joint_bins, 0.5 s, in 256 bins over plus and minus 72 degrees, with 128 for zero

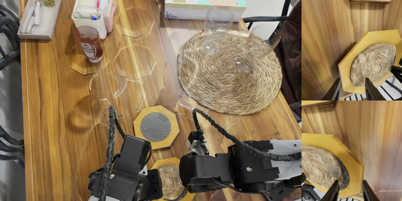R joints 62 82 45 -35 -2 84, 129 -52 43, 10 29 -95, -35 -88 -30, 39. L joints -47 95 58 -45 18 -27, 170 49 49, -14 -31 -94, -34 -88 34, 39. Camera 138 71 714, 34 -20 -92, -51 -86 0

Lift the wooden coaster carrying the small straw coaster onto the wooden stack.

111 133 132 127 122 111 105 134 142 145 124 128 133 105
